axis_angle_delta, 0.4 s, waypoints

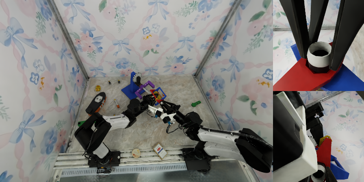R 250 -75 254, 69 69 19, 15 -40 91, 21. L 303 -40 256, 57 -82 6, 4 -5 -100, 30. Camera -123 113 859, 62 -3 -78, -5 -100 1

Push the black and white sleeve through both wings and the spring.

right position: -0.1 0.1 0.5; rotation: 0.05 -0.94 0.35 5.3; gripper: 0.0
left position: -0.2 0.0 0.6; rotation: -0.17 -0.90 0.40 5.6; gripper: 2.7
